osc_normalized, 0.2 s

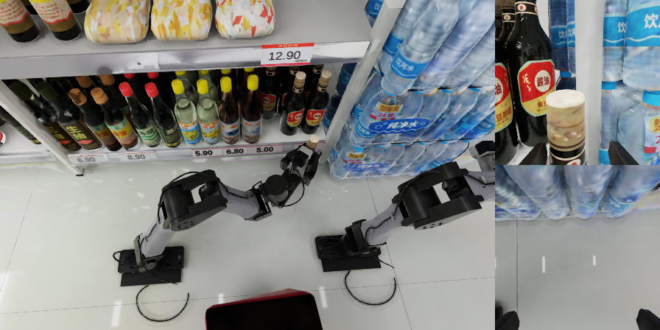R 103 -591 88, 46 1 -89, -1 -100 -2, 92. L 245 -197 76, 74 -65 17, -66 -75 -1, 50. Camera -168 22 787, 47 -3 -88, -7 -100 0

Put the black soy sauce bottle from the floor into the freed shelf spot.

[0.000, 0.000, 0.000, 0.000, 0.000, 0.000, -1.00, 0.027, -0.021, -0.008, 0.000, 0.000, 0.000, -0.09]
